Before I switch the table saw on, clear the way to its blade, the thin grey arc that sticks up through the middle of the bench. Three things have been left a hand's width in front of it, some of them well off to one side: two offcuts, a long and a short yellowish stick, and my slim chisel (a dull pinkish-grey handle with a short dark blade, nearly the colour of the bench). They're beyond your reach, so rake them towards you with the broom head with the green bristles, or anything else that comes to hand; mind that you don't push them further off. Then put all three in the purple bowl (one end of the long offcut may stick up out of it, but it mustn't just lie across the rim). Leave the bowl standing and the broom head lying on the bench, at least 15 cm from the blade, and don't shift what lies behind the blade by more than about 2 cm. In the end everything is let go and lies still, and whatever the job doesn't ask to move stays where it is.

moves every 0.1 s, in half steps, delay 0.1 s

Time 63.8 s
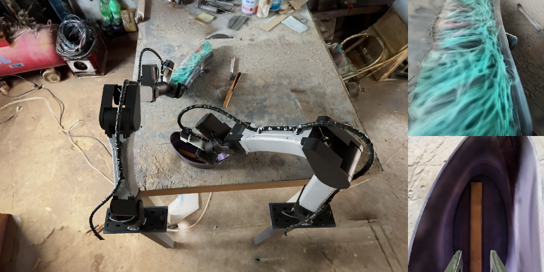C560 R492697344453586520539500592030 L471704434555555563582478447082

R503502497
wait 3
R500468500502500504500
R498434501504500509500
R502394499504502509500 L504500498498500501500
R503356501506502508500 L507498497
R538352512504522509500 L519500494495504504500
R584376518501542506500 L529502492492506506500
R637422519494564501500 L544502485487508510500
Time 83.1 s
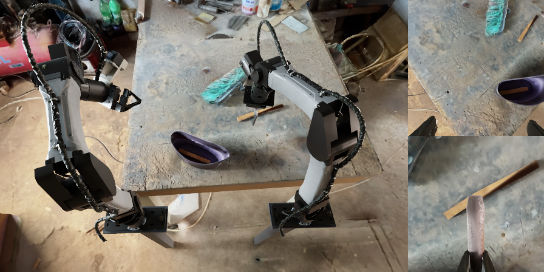C560 R545681383507597524599496487014 L442643368549574545580481443092

R366456438515418509490
R367464436510418509490
R367470434508418508490
R368480431505418507490
R367492429502418506490
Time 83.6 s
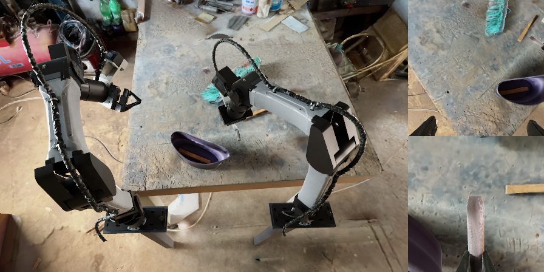C560 R520681367493597523592497539014 L442643368549574545580481443092

R365492430501418506490
R361484432501418508490
R366470438504424514490
R377462442504430514490
R408464455503446512490
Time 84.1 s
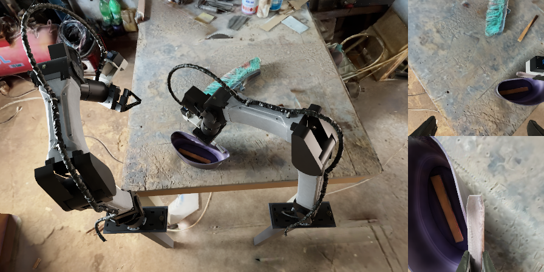C560 R495685351484598512557499582014 L442643368549574545580481443092

R432468469504460509490
R462470482503478507490
R475468493504488509490
R480466498504494509490
R480466500504494509490
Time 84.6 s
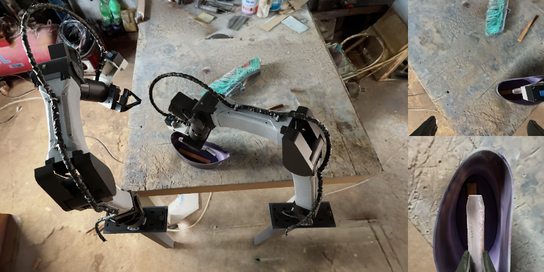C560 R489685347482598509544500590014 L442643368549574545580481443092

R480466500502496510490
R480466500502496510490
R482470499504498509490
R488480498502498506490
R494488496
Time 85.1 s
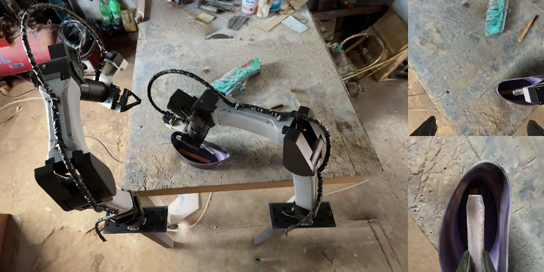C560 R487682347479597510543500590014 L442643368549574545580481443092

R497490499
R498492501
R500494500
R500494500
R500494500
R500494500
R500494500
R500494500
R500496500
R500496500
R500496500
R500496500
hold
